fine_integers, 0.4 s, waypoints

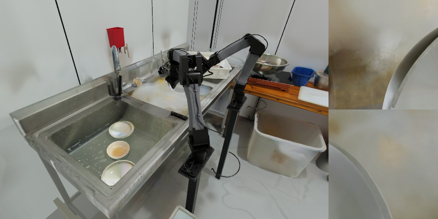R 349 -211 172, 66 5 -75, -23 -94 -26, 17. L 362 -40 200, 19 -23 -95, -2 -97 23, 4. Camera -193 848 707, 48 -68 -55, -82 -58 0
34894,-21108,17215,-27547,4601,-10244,1733,36235,-3950,20002,28950,20,2827,391

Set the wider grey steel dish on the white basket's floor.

34714,-21712,17038,-27815,4712,-10260,1142,36271,-3774,19373,29203,17,2716,0
